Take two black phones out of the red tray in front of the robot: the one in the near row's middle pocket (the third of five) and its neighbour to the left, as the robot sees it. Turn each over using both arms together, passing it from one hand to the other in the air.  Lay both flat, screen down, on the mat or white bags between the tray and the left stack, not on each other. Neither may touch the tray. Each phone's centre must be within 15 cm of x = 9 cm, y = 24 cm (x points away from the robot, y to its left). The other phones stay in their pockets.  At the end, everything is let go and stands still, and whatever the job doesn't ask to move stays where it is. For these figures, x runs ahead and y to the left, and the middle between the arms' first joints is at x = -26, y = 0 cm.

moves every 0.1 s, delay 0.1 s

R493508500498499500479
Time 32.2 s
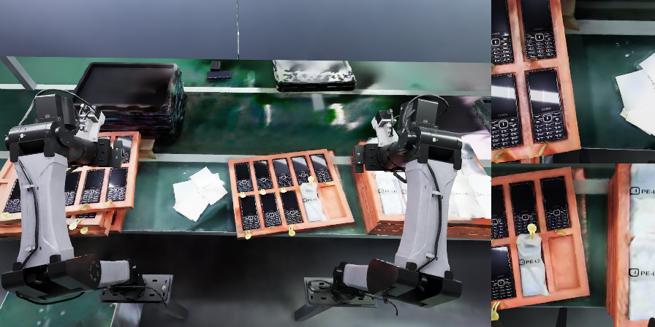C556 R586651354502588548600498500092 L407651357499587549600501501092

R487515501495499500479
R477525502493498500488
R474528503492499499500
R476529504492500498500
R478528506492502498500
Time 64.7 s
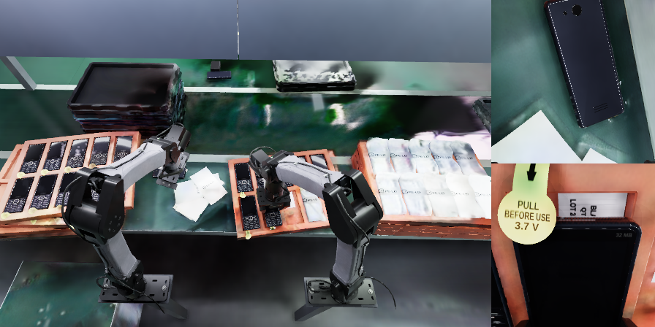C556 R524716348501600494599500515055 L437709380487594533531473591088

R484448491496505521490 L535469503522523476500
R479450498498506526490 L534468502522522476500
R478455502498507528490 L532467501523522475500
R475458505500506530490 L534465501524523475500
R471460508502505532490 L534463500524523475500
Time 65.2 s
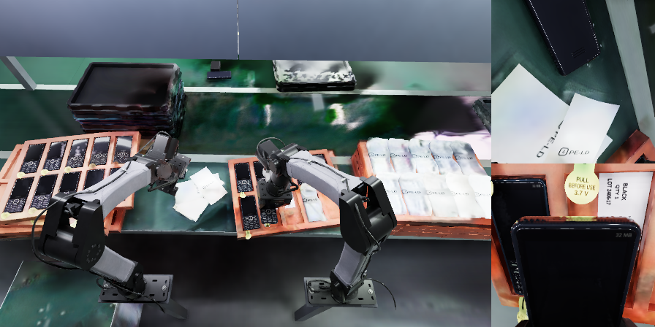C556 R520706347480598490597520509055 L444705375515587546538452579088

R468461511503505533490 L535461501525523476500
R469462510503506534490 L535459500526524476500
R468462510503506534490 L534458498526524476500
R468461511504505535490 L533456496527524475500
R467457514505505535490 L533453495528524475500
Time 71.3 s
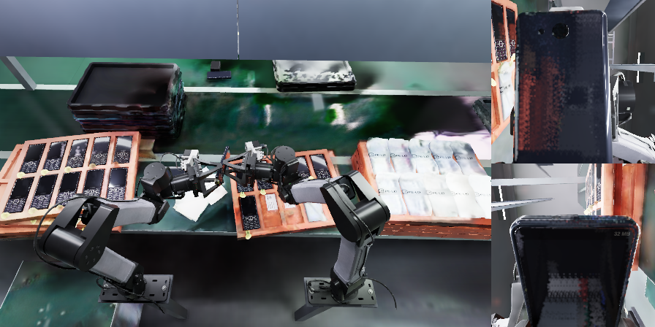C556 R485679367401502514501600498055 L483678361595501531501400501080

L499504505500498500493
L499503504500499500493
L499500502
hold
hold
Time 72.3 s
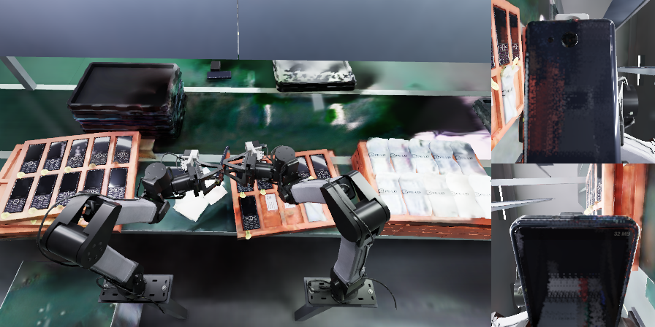C556 R485678367401502514501600498055 L483679362595501533501400501056

L500500500500500500484
L500500500500500500484
R500500500500500500519
R500500500500500500518
R500500500500500500515
hold
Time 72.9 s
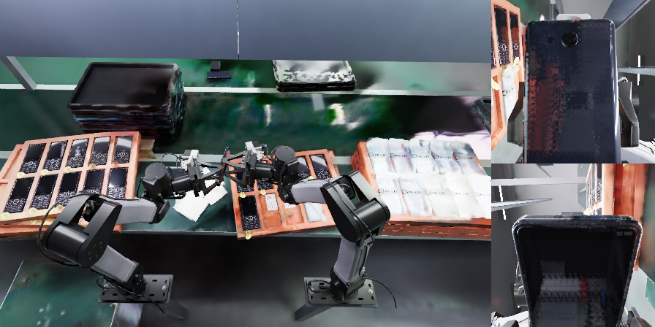C556 R485678367401502514501600498071 L483679362595501533501400501056

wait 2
R509500499500501500500 L493504498499498505490
R517500497500502500500 L486509496497495511490
R530499494499503495500 L478515493495492518490
R541501492499503489500 L471520491494490522490
R544503491498502482500 L468530490491489526490
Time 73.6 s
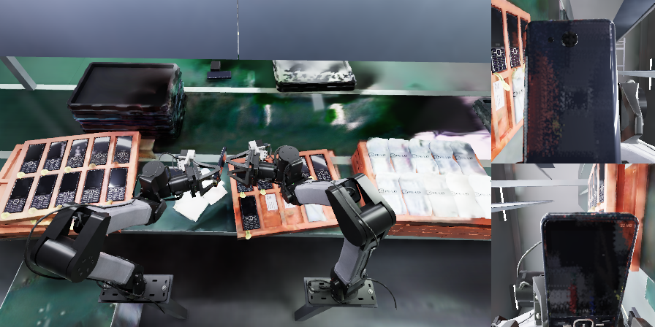C556 R489675367401502517502600500072 L480678361593509537509400500056

R541510488496500477500 L467538490488489528490
R538520485492498472500 L466539489487489529490
R537523486490497471500 L465536488488489529490
R539523484489497470500 L465534486489489529490
R540524481488497470500 L464532485489489529490
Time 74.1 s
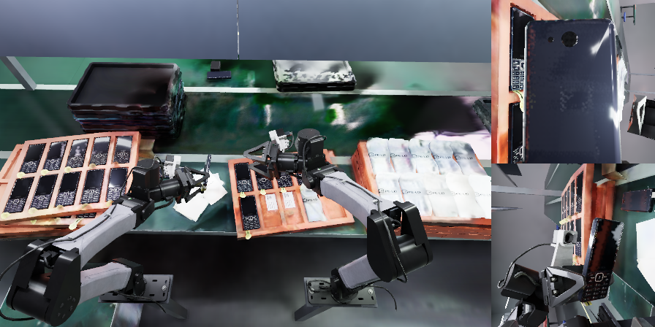C556 R504668367405524522526596506072 L469687359579539548538408511056

R542524479488498469500 L463530485489489529490
R544523478489499469500 L463528484490489528490
R541522479490500472500 L463527483490489528490
R537520479490500475500 L463526482491489528490
R526520482490500482500 L464523482491490528490
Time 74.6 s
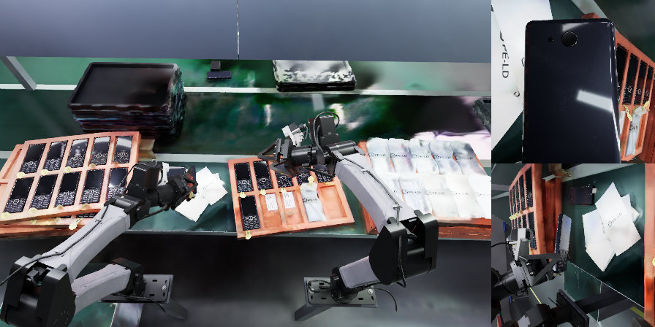C556 R517667365418553521555584504072 L456697357554566552563427527056

R517518485491500488500 L463521483492489528490
R511517489492500493500 L461519484492489528490
R508514492493500496500 L460519483492488528490
R507511494494500497500 L460520483492488528490
R506510495494501498500 L460521483491488529490
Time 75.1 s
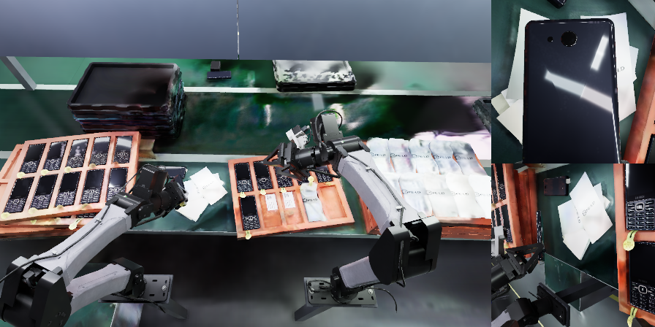C556 R521670362424562518563577502072 L446704353524582551578452540056

R505508497495501498500 L459526483490487529490
R503507498496501499500 L458528483491485529490
R501505499 L460530483492485527490
R500504500 L464531483493486524490
R500503501 L467530482493488520490
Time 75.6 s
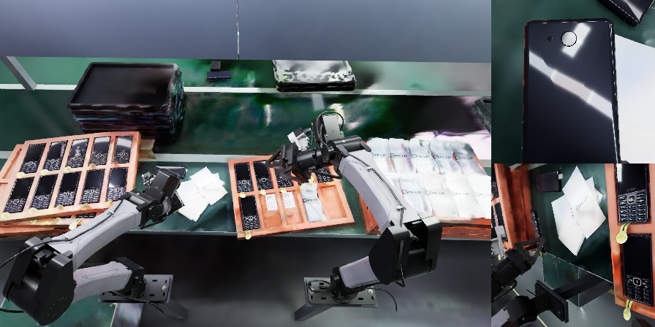C556 R522671360425564517565576499072 L436713351493588546584480550056

R500503501 L471528482494489517490
R500503501 L476522486496491514490
R499503501 L480519488498492511490
R499503501 L483517489498493509490
R499502500 L485516488498494507490
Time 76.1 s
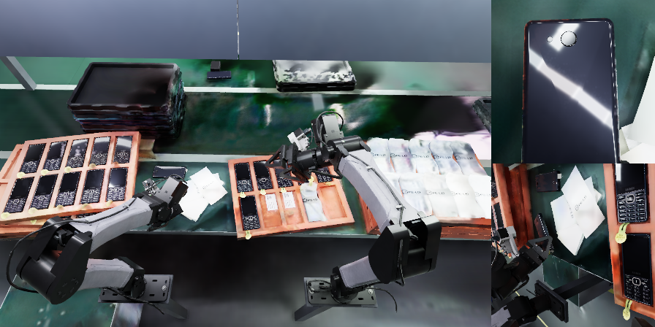C556 R522671360425564516565576498072 L431721349477588541582496557056

L487514488498495506490
L487514488498496505490
L487514488498496505490
L487515487497496505490
L487512487497496505490
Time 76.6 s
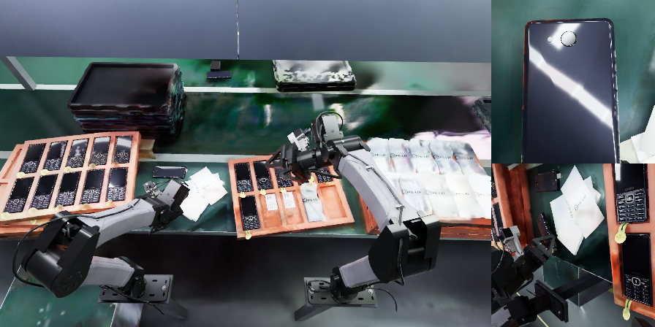C556 R522672361425564516565576498072 L430724349475587542582496558056

L487509487497496505490
L487507487497496505490
L487507486497496505490
L486507486497496505490
L488506487497496505490
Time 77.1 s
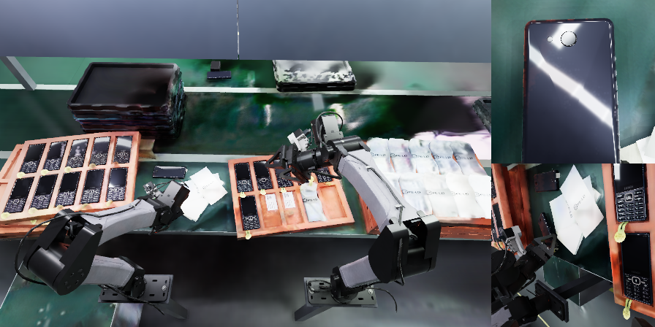C556 R522672360425565516565576497072 L430726349474587541581496558056

L492504491497497504490
L495502493497499503490
L496502494497500502490
L497501495
L498500497
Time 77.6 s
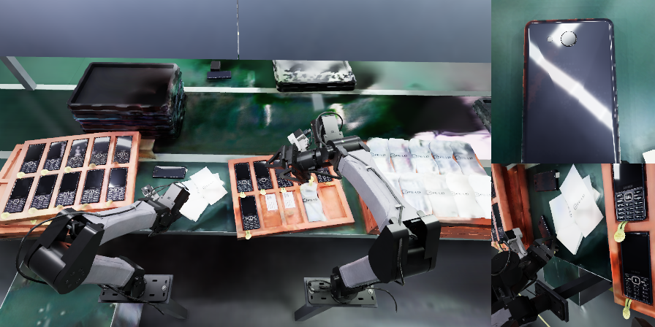C556 R522672360425565516565576497072 L428727347470587540580499561056

L499500498
hold
hold
hold
hold
L500499500500500500514
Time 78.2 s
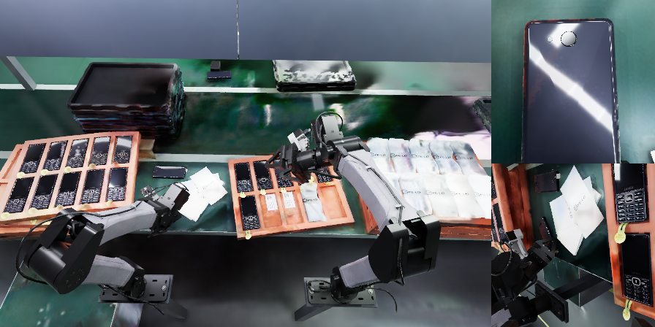C556 R522672361425564516565576497072 L427727346470587538579501561056

L500498500500500499512
L500497500500500499514
L501497500
L502493500500500499508
L502490501501500499506
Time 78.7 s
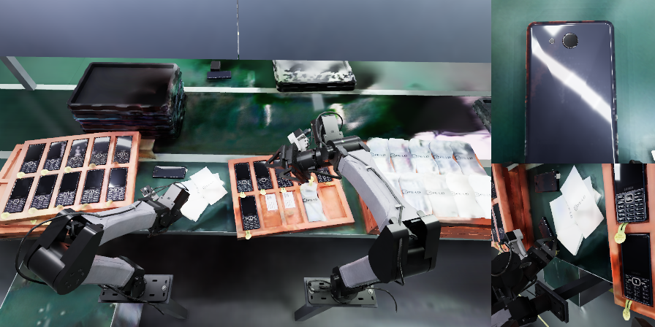C556 R522672361425564516565576497072 L427727346469587538579501561072

L502483502
L503477504
L505468504501500499505
L507461503501500499505
L508450499
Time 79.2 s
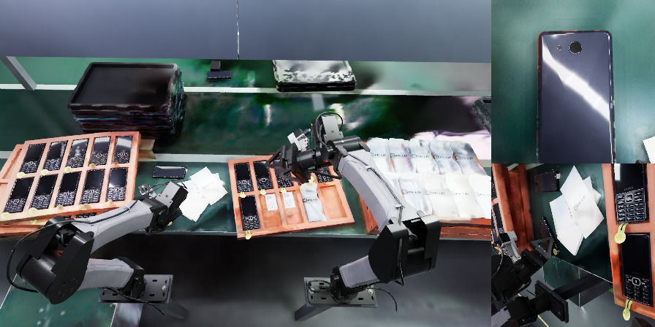C556 R522672361425564516565576497072 L427721345470587538579501561079

L508442495
L507440492
L504443490
L501457488497498502500
L499468488497498502500
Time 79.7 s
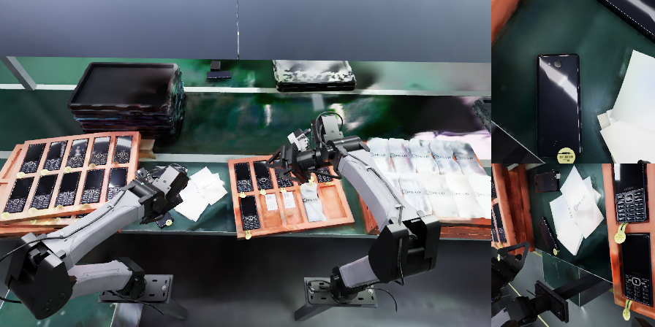C556 R522672361425564516565576497072 L431699346472586541580498559080

L498481490497498501500
L498488494
L500492497
L502492500
L503492501502499498500
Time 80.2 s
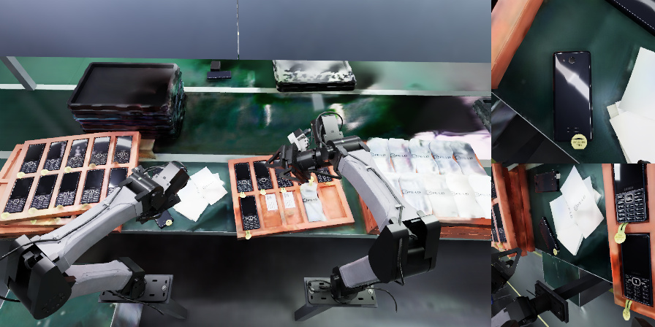C556 R522672361425564516565576497072 L430695343468587537580503560080

L503492502502499498500
L503493502502500498500
L502495501
L502498500
hold
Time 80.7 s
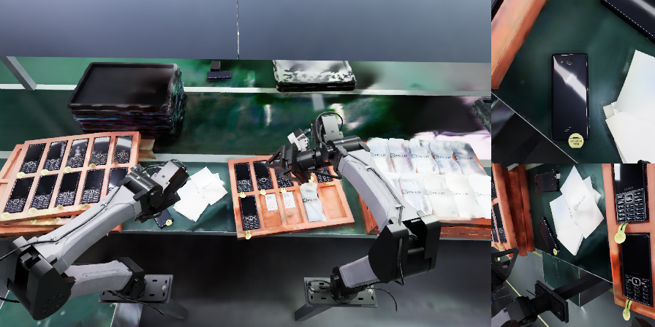C556 R522672361425564516565576497072 L431693344469587539580501561080

hold
hold
hold
hold
hold
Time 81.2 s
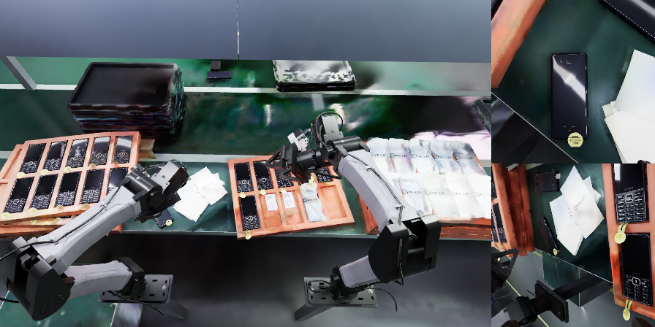C556 R522672361425564516565576497072 L431693344470587539580501560080

hold
hold
hold
hold
hold
